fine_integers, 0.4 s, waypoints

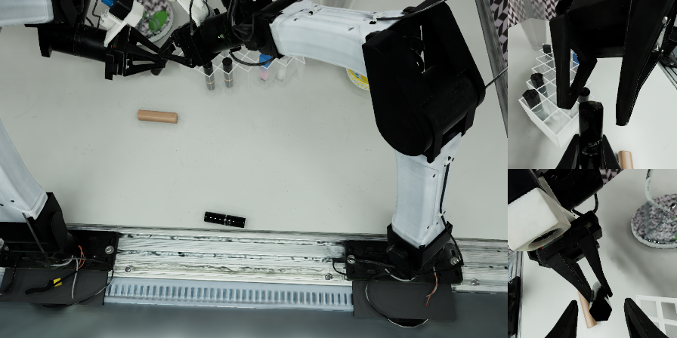R 346 117 137, 13 84 -52, 83 -38 -40, 46. L 342 148 106, -1 -95 -32, -99 -5 16, 19. Camera -118 -41 699, 38 1 -92, 4 -100 1
34592,11746,13694,-19766,-9833,-7193,4619,34187,14850,10601,15326,-13077,9279,1908

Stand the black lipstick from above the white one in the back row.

34562,12147,13211,-19759,-9838,-7100,4678,34181,14832,10724,15337,-13126,9303,654
